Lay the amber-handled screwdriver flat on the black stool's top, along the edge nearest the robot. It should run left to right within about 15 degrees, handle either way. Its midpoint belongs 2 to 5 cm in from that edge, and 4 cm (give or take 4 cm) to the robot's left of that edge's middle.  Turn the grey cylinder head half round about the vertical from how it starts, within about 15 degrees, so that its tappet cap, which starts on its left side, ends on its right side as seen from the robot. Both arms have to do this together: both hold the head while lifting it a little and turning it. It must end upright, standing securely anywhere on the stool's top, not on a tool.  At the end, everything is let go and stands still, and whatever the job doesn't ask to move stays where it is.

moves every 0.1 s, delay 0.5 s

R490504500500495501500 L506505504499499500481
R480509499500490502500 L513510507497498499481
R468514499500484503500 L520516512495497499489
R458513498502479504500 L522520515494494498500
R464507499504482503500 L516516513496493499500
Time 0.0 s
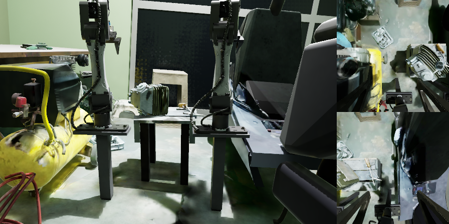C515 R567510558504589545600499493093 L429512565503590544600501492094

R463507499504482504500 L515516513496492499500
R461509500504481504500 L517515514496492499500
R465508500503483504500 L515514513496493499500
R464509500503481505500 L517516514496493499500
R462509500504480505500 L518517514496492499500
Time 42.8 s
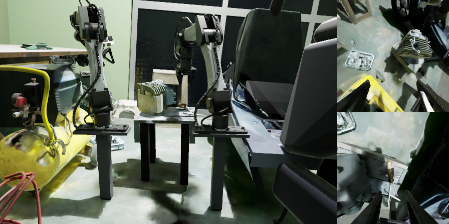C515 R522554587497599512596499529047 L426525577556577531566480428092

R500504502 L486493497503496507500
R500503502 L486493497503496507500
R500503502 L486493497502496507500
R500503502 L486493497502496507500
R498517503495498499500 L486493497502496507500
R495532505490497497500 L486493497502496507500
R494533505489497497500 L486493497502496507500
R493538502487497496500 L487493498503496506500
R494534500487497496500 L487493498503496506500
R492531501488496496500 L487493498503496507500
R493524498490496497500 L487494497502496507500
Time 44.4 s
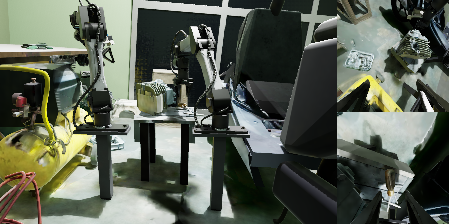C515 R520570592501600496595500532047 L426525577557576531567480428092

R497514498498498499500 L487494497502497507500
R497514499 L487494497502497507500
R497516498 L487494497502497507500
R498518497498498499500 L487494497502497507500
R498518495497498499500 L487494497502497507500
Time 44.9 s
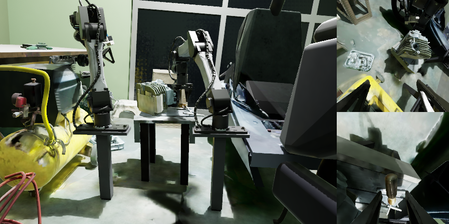C515 R519576591503599490594500533047 L426525577557576531567480428092

R498515495497498499500 L487494497502497507500
R498512495498498499500 L487494497502497507500
R498511495498498499500 L487494497502497507500
R498510495498499499500 L487494497502497507500
R498508496 L487494497502497507500
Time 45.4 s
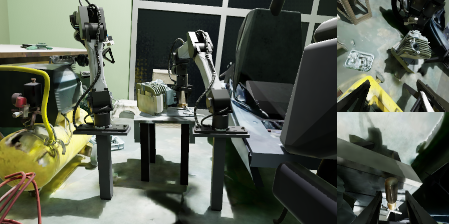C515 R519578591503599490594500533047 L426525577557576531567480428092

R498508496498499499500 L487494497502497507500
R498508495498499499500 L487494497502497507500
R498508495498499499500 L487494497502497507500
R498508495498499499500 L487494497502497507500
R498508495497499499500 L487494497502497507500
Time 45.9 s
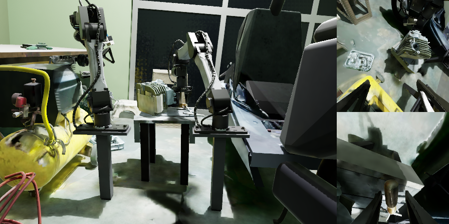C515 R519580591503599490594500534047 L426525577557576531567480428092

R498508495497499499500 L487494497502497507500
R498508495 L487494497502497507500
R499506496 L487494497502497507500
R499505496 L487494497502497507500
R499505496 L487494497502497507500
R499505496 L487494497502497507500
R499505496 L487494497502497507500
R499505496 L487494497502497507500
R499505496 L487494497502497507500
R500503497 L487494497502497507500
R500502498 L487494497502497507500
R501501498 L487494497502497507500
R501500498 L487494497502497507500
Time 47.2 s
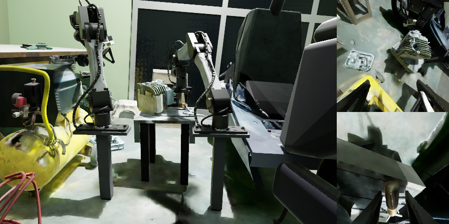C515 R519580591503599490594500534047 L426525577557576531567480428092

R501500498 L487494497502497507500
R501500498 L487494497502497507500
R501500498 L487494497502497507500
L487494497502497507500
L487494497502497507500
L487494497502497507500
L487494497502497507500
L487494497502497507500
L487494497502497507500
L487494497502497507500
L487494497502497507500
R500501500500499500460 L487494497502497507500
R500501500501499500460 L487494497502497507500
R500500500501500500474 L487494497502497507500
R500500500501500500476 L487494497502497507500
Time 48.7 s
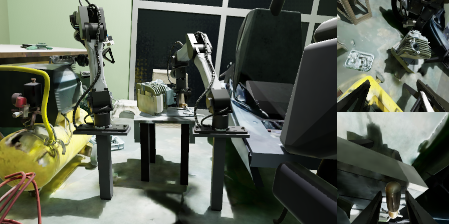C515 R519581590504599488594500534047 L426525577557576531567480428092

R500499500501500500476 L487494497502497507500
R500499500501500500476 L487494497502497507500
R500496500500500500490 L487494497502497507500
R500494500 L487494497502497507500
R500483500499500499490 L487494497502497507500
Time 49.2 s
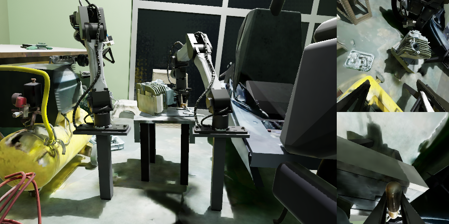C515 R519582590504599488594501535025 L426525577557576531567480428092

R500472500498500499490 L487494497502497507500
R500456501 L487494497502497507500
R500446501498500499490 L487494497502497507500
R502444494501496500490 L487494497502497507500
R505448488504492500490 L487494497502497507500
R507444479507487501490 L487494497502497507500
R507426481515483503490 L487494497502497507500
R497420481519480505490 L487494497502497507500
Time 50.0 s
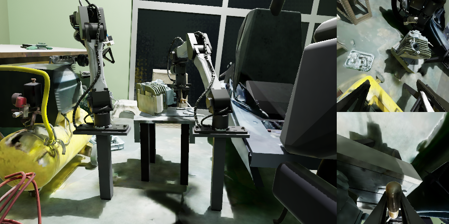C515 R518574592504599488594501535025 L426525577557576531567480428092

R488425478519477505490 L487494497502497507500
R476449474513477503490 L487494497502497507500
R470471472507478501490 L487494497502497507500
R469484473504480500490 L487494497502497507500
R470485474504482500490 L487494497502497507500
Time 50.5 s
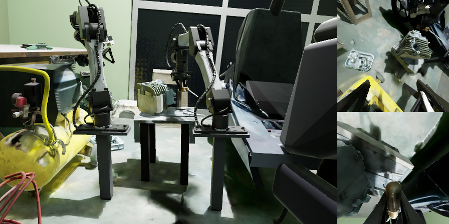C515 R519556587503600492589501545025 L426525577557576531567480428092

R471480474506483502490 L487494497502497507500
R470476474507483503490 L487494497502497507500
R469477473507483503490 L487494497502497507500
R468480474506483503490 L487494497502497507500
R468484473505483502490 L487494497502497507500
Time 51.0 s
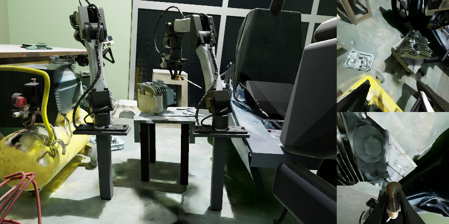C515 R508543576500600502573499569025 L426525577557576531567480428092

R469488474504485502490 L487494497502497507500
R469492474504486501490 L487494497502497507500
R469495475503486501490 L487494497502497507500
R478495484503490501490 L487494497502497507500
R478498485503491501490 L487494497502497507500
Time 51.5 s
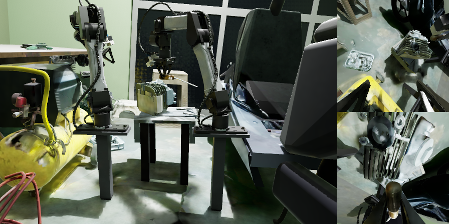C515 R494540564499600503554498584025 L426525577557576531567480428092

R474502485502490501490 L487494497502497507500
R468506481501488500490 L487494497502497507500
R472505485501490501490 L487494497502497507500
R471506488502490501490 L487494497502497507500
R470506489502490502490 L487494497502497507500
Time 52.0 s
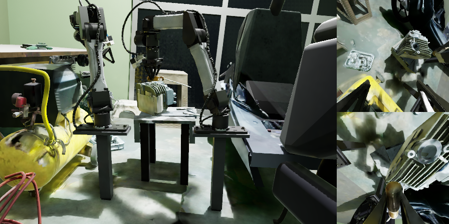C515 R481541553500600502536498593025 L426525577557576531567480428092

R467508489502489503490 L487494497502497507500
R471520492502489502490 L487494497502497507500
R477528498502490502490 L487494497502497507500
R483532504502492502490 L487494497502497507500
R486537508501493502490 L487494497502497507500
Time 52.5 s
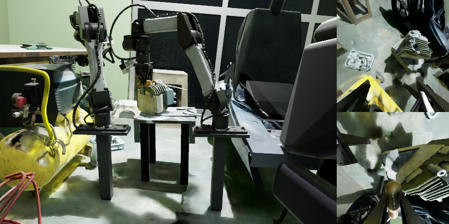C515 R472546544504600500522500597025 L426525577557576531567480428092

R486540510502493502490 L487494497502497507500
R487540511502493502490 L487494497502497507500
R487527511503495503490 L487494497502497507500
R488524511503496504490 L487494497502497507500
R489520510503497504490 L487494497502497507500
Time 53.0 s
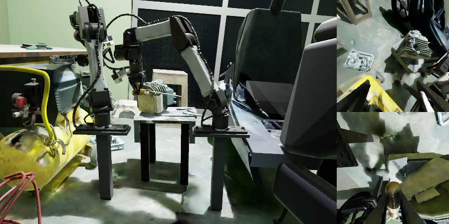C515 R466557540507600498510502600025 L426525577557576531567480428092

R491521510503497504490 L487494497502497507500
R492518509503498503490 L487494497502497507500
R493515509503499503490 L487494497502497507500
R493512509503499504490 L487494497502497507500
R494510508503500503490 L487494497502497507500
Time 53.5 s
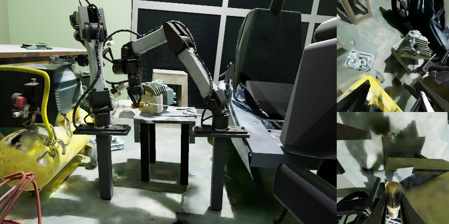C515 R464571540510599496503503600025 L426525577557576531567480428092

R494510508503500503490 L487494497502497507500
R494506507503500503490 L487494497502497507500
R495506507503500503490 L487494497502497507500
R495506507502500502490 L487494497502497507500
R495506508502500502490 L487494497502497507500
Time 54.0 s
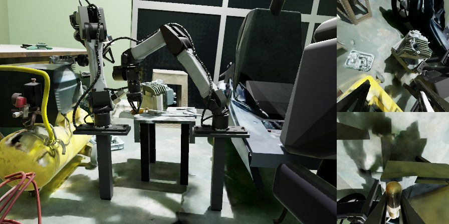C515 R464578541509599497501503600025 L426525577557576531567480428092

R496505507502500502490 L487494497502497507500
R495503507503500503490 L487494497502497507500
R495503506503500503490 L487494497502497507500
R495503507503500503490 L487494497502497507500
R496503507503500503490 L487494497502497507500
